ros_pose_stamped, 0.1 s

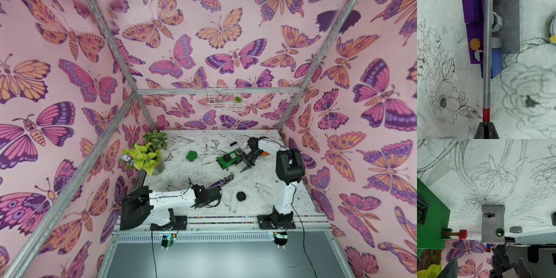R 307 -133 86, -30 61 -74, -88 -47 -3, 57. L 145 118 66, 45 2 -89, -82 -40 -42, 5. Camera -114 77 889, 65 0 -76, -1 -100 0
right_pose: {position: {x: 0.3074, y: -0.1332, z: 0.0857}, orientation: {x: -0.800, y: 0.478, z: 0.304, w: 0.198}}
right_gripper: {position: 0.0569}
left_pose: {position: {x: 0.1449, y: 0.1176, z: 0.0662}, orientation: {x: -0.813, y: 0.533, z: -0.190, w: 0.136}}
left_gripper: {position: 0.0052}

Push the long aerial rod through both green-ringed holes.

right_pose: {position: {x: 0.3002, y: -0.1289, z: 0.0847}, orientation: {x: -0.795, y: 0.471, z: 0.328, w: 0.197}}
right_gripper: {position: 0.0578}
left_pose: {position: {x: 0.1541, y: 0.1096, z: 0.0609}, orientation: {x: -0.814, y: 0.511, z: -0.226, w: 0.158}}
left_gripper: {position: 0.0000}
